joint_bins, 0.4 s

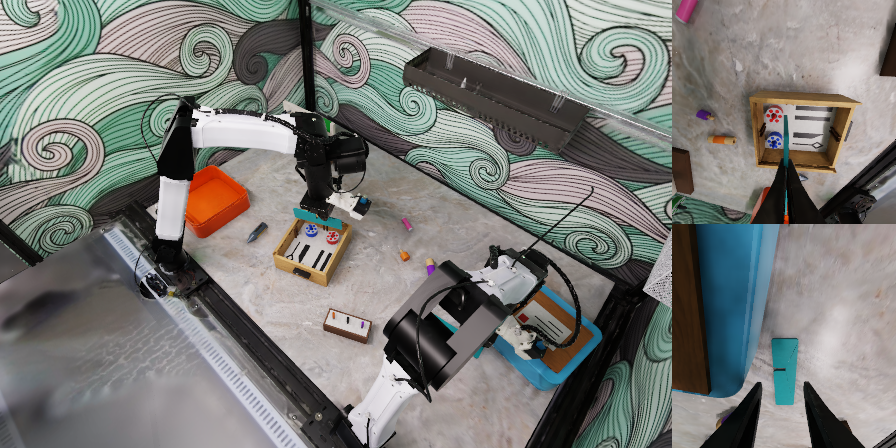R joints -7 110 77 -57 0 77, 346 -350 59, 1 0 -100, -100 -10 -1, 45. L joints -37 113 100 -74 -1 30, 309 68 142, 7 -3 -100, -93 -37 -5, 3. Camera -96 -360 821, 46 44 -77, 69 -72 0

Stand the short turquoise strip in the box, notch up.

128 128 128 128 128 128 119 128 128 120 137 128 127 0
